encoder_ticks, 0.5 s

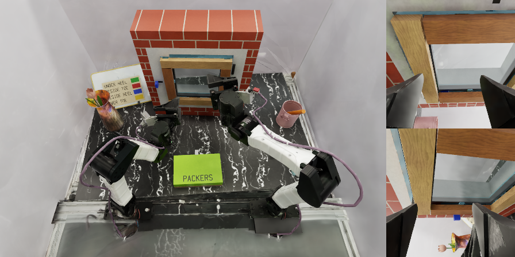R joints 40 82 64 10 37 85, 401 -58 335, 99 5 -10, -9 -19 -98, 79. L joints -33 101 35 67 -31 -90, 417 97 191, 100 -4 2, -2 1 100, 80. Camera -179 -1 964, 52 3 -85, -1 -100 -4
2502,2982,2777,2166,2469,3012,79,1669,3195,2445,2813,1697,1025,80

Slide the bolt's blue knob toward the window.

2382,2828,2678,1993,2247,2882,46,1846,3040,2429,2658,1890,1025,0
